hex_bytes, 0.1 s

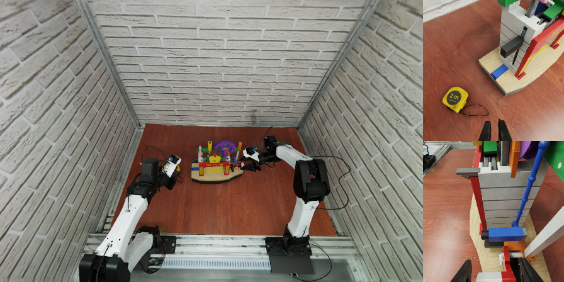R 178 792 468, -89 46 -4, -5 0 100, 50. L -156 746 387, 46 64 62, 80 0 -60, 8. Camera 915, 1 79 62, 100 -2 0

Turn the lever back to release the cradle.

7F77FB7FC80A7AB80675F7E776374E8209007E8E9D
